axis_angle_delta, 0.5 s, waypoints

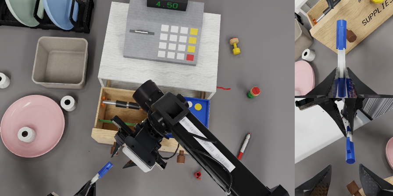R 205 62 183, -51 58 -63, 62 76 20, 38. L 135 136 147, 81 -14 -56, -47 -73 -49, 9. Camera 160 5 907, 28 0 -96, 6 -100 2

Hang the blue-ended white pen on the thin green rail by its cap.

right position: 0.1 0.2 0.0; rotation: 0.88 -0.43 -0.22 0.5; gripper: 3.7
left position: -0.5 -0.2 -0.4; rotation: -0.31 0.94 -0.12 2.4; gripper: 0.0
